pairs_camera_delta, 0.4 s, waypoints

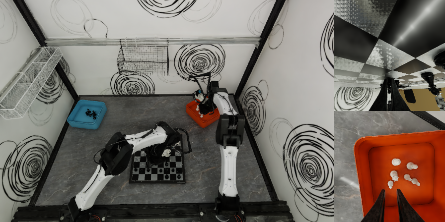R 227 3 1085, -18 37 91, 86 -39 33, 23. L -85 277 892, -37 76 54, 56 64 -52, 8. Camera 896, 0 -64 -77

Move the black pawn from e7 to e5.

R: position x=+0 y=+0 z=+0 rotation rx=+0.0 ry=-0.1 rz=+0.0 grip=+1 | L: position x=-1 y=-17 z=-21 rotation rx=+2.0 ry=+2.2 rz=-1.3 grip=-4
